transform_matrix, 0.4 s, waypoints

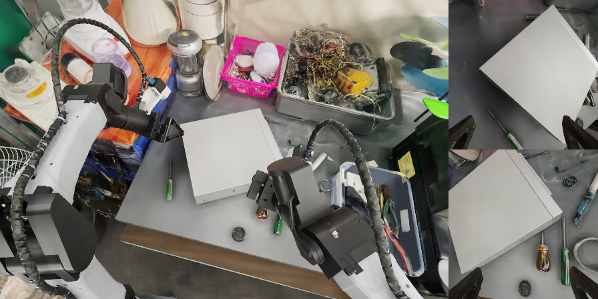R 294 -93 185, 62 13 -77, -16 -95 -28, 93. L 439 191 181, 35 -54 -76, -46 -81 36, 93. Camera 84 9 699, 50 4 -86, 9 -100 1
right matrix: 0.765 -0.159 0.624 0.294 -0.298 -0.946 0.125 -0.093 0.570 -0.282 -0.772 0.185; gripper: 0.093
left matrix: 0.814 -0.463 0.351 0.439 -0.226 -0.809 -0.542 0.191 0.535 0.362 -0.763 0.181; gripper: 0.093

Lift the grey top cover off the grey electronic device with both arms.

right matrix: 0.644 -0.251 0.722 0.313 -0.480 -0.868 0.126 -0.022 0.595 -0.428 -0.680 0.141
left matrix: 0.718 -0.665 0.205 0.510 -0.309 -0.568 -0.762 0.142 0.624 0.484 -0.614 0.141
